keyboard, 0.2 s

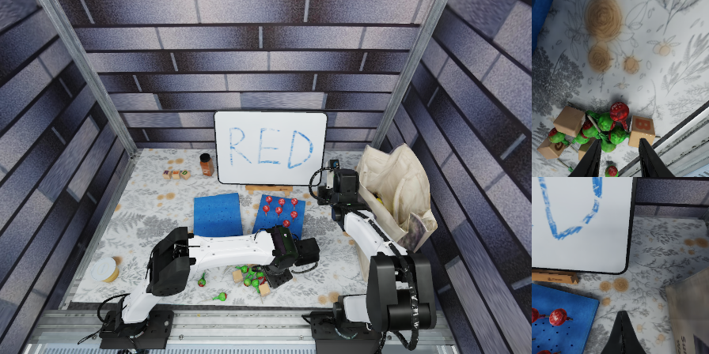R 211 707 537, -4 59 81, 100 0 5, 0. L 14 799 273, -11 99 13, 47 16 -87, 36. Camera 873, 0 77 64, 100 0 0

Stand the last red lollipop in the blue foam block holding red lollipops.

L> d4 f1 w1 q1 j1 x1
